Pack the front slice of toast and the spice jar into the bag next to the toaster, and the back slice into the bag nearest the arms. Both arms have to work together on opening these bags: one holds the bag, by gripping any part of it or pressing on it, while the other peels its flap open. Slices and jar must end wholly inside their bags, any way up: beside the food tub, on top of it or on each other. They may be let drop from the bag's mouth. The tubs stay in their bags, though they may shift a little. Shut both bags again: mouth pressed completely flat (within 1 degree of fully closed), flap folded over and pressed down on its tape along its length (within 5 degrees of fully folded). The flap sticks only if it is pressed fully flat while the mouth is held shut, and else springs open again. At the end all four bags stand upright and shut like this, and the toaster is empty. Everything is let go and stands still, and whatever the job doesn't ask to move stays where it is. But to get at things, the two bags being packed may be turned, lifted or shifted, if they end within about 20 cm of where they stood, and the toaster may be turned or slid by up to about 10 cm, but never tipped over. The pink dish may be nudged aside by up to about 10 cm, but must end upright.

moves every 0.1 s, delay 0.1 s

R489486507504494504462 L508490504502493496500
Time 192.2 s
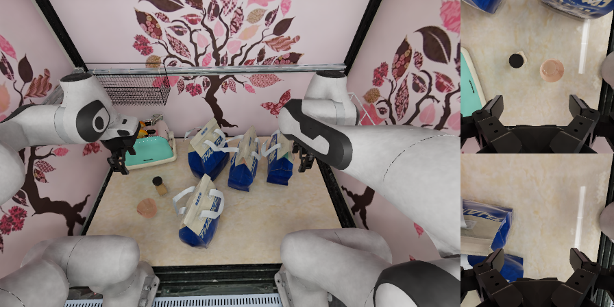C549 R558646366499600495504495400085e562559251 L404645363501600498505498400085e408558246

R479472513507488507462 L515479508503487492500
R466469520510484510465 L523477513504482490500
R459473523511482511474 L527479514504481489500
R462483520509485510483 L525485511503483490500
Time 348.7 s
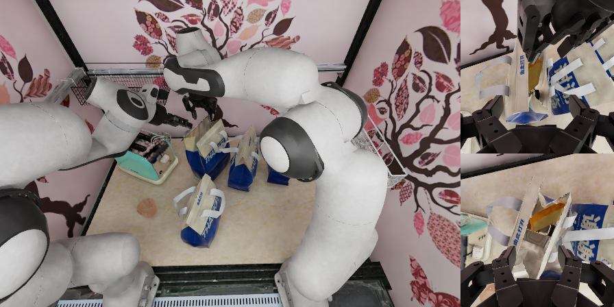C549 R467637418502600502599498490055e536562319 L450633403554574540580468450085e416552266

R503507503504469501500 L493505492498499503500
R504507502504469501500 L493504492498499503500
R504506501504469501500 L493504492498499503500
R505505500504469501500 L493504492498499503500
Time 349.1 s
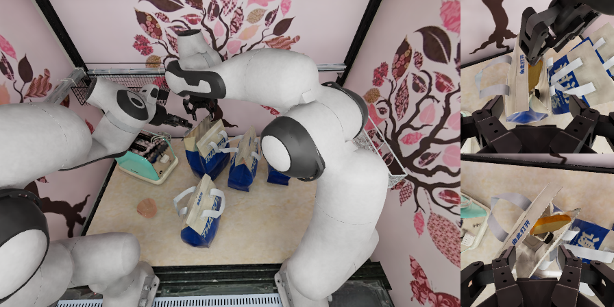C549 R467638420501600504598498518055e536562320 L450634403554574540580468450085e416553266

R505505500504470501500 L493504492498499503500
R506504499504470501500 L493503492498499503500
R506504498504469501500 L494502493498498502500
R507504498504469501500 L496501495
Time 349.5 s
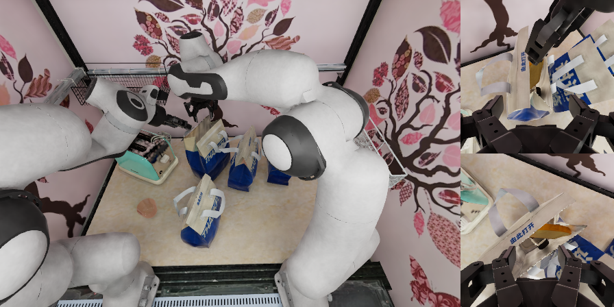C549 R467640421500600506591498541055e537562320 L449634402553575539581469450085e416553266

R507504497504469501500 L498500496
R507504497504469501500 L499501497
R507504497504469501500 L499501497
R506505498504470502500 L499501497
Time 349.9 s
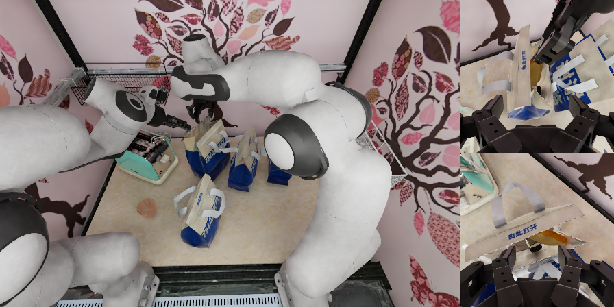C549 R468641422498600508573496568055e538562320 L448634402553575539581469450085e417553265

R506506498504470502500 L499500497
R505510498504476503500 L499500498
R505512497504482504500 L499500498
R504517497504489505500 L499500498
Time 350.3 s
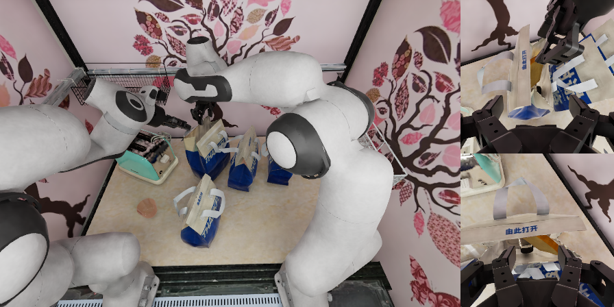C549 R469644424496599510556494583055e539562320 L448634402553575539581469450085e417553265

R503519497503493505500 L499500498
R502519496503495505500 L499500498
R501513495502496505500 L500500498
R501511495502497505500 L500500498
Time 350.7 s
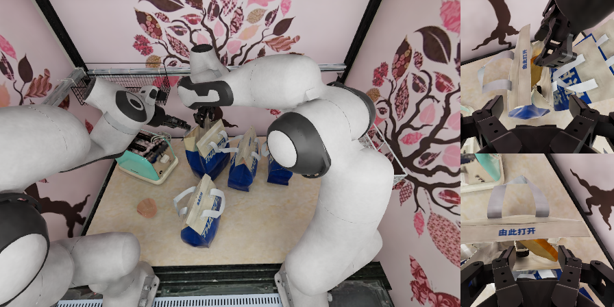C549 R469649425494599512553493585055e539562321 L448634401552576539582469451085e417553265

R500510496501497505500
R500510496501497505500
R500511497501497505500
R500511498501497506500
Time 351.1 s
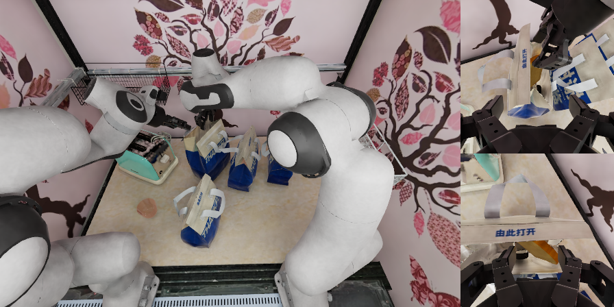C549 R470651425493599512552493585055e540562321 L448634401552576539582469451085e417553264

R499512498502498506500
R499510498501498505500
R499508497501498504500
R499506496501498504500
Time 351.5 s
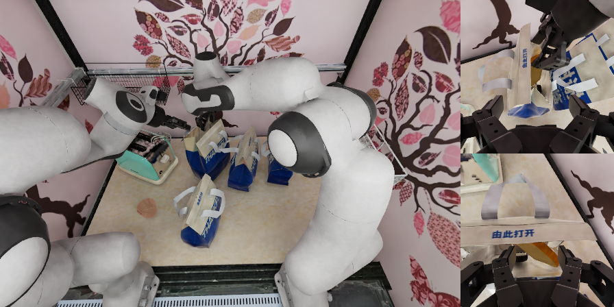C549 R470653425492599513552493585055e540562321 L448634401552576539582469452085e417553264

R499506497501498504500
R500506496500498504500
R500506496500498504500
R501506496500498504500
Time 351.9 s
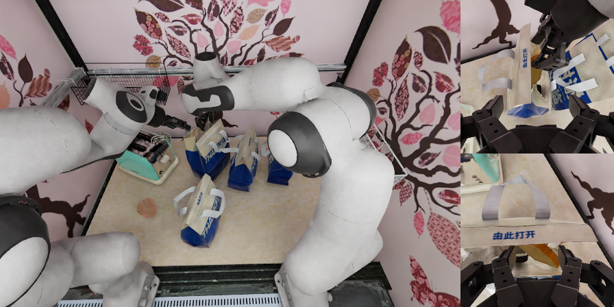C549 R469653425491599513552493585055e540562321 L448634401552576539582469452085e417553264

R501506496500498504500
R501506496500498503500
R500509497500498504500
R500512497501498504500
R500513497501498504500
R500516497500498504500
R501518497500498503500
R501519498500498503500
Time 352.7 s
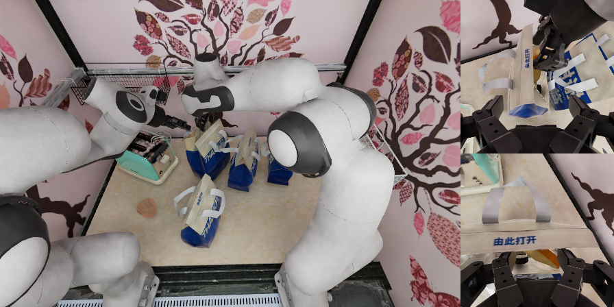C549 R469654425491599514552493585055e540562321 L448634401552576539582469452085e417553264

R501520498500498503500
R500521498500498503500
R500520497500497503500
R500520497500497503500
